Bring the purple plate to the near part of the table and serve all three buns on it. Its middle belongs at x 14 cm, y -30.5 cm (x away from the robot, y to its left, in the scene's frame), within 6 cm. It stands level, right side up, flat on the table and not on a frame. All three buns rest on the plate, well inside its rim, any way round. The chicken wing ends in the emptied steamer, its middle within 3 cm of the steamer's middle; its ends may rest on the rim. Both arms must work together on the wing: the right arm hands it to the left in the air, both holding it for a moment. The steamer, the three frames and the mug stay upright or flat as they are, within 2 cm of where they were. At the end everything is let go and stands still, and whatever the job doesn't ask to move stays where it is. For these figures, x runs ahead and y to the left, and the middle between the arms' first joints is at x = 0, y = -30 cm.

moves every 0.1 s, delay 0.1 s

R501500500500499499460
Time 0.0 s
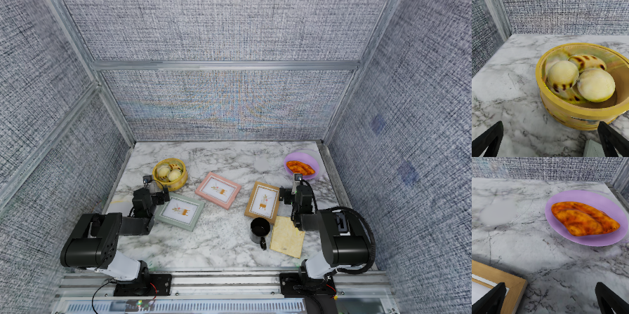C550 R567706377505546589600496496095 L405704376484539591599504516095

R501501501500499498460
R503502501499496493461
R506503502498494488480
R511505504497489480490
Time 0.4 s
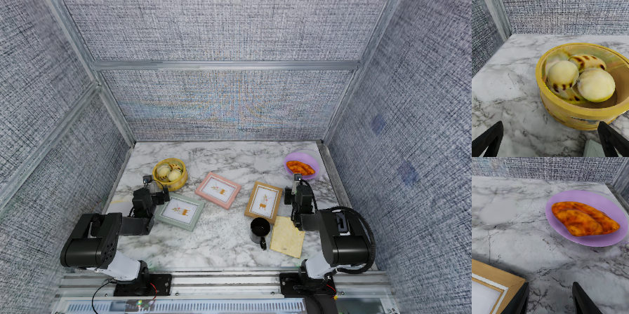C550 R567706377505546588600493498042 L405704376484539591599504516095

R514506507495485473500
R516507509495481467500
R516505511495477462500
R516506511494474460500
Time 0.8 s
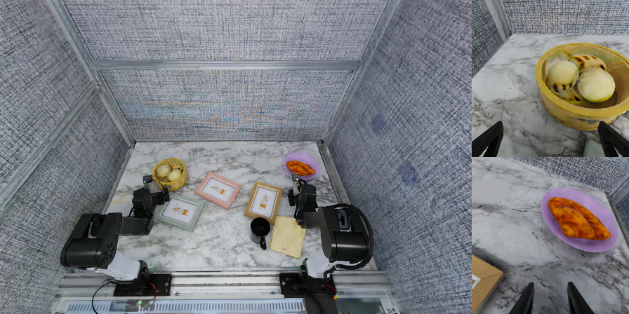C550 R572709378506549587595469511037 L405704376484539591599504516095

R516507510494472459500
R516507511494471459500
R515509510494471459500
R515510509494470459500
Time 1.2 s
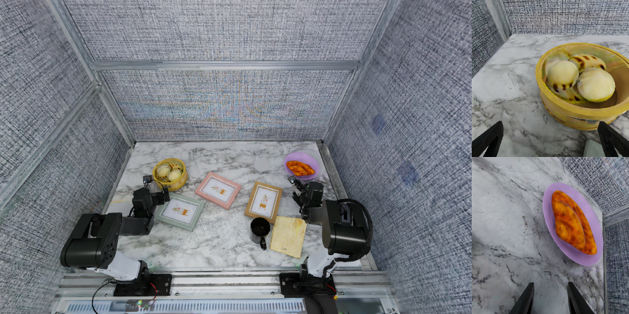C550 R579711381506552585571438533037 L405704376484539591599504516095

R515509509494469459500
R515509508495470462500
R513508508495471464500
R509508506496475471500
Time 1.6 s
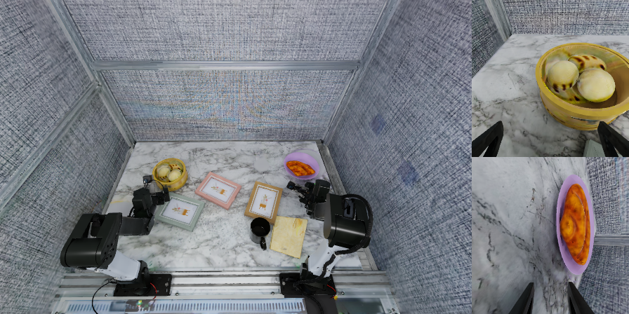C550 R586714383504555583532420551037 L405704376484539591599504516095

R505507505497479477500
R502505503498485485500
R499504502498490491500
R499502502499493495500
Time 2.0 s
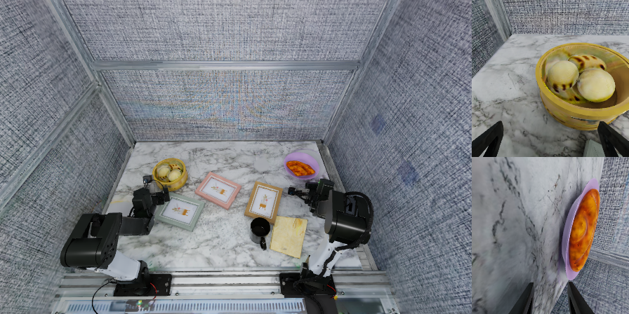C550 R588715384502556583505417556037 L405704376484539591599504516095

R500502503499495497500
R500502503499496499500
R500502502
R500502502
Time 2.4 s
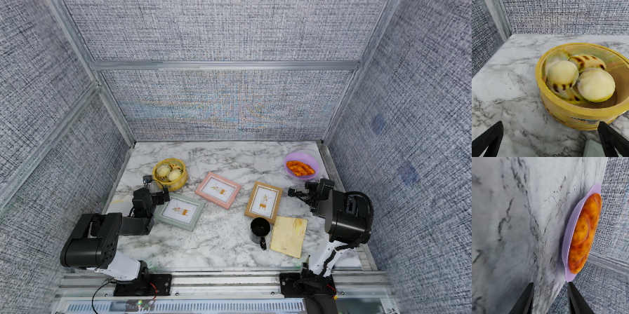C550 R588715385501556583499417556037 L405704376484539591599504516095

R499502501
R499502501
hold
hold
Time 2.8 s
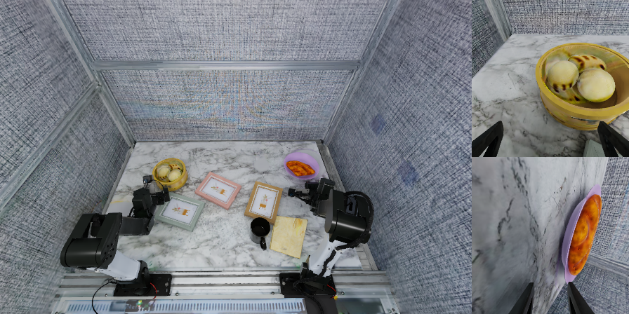C550 R588715385500557582499418557037 L405704376484539591599504516095

hold
hold
hold
hold
